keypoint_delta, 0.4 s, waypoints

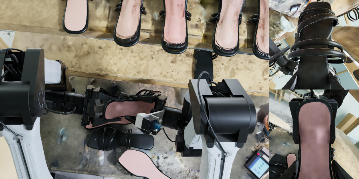R -9 801 235, -94 15 29, 18 -51 84, 61. L -45 765 219, 99 12 -12, 16 -50 85, 50. Camera 1069, 0 94 34, 100 0 0

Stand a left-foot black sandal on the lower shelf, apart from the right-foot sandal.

R500503498494511476504491522 L500502500493521461506480533
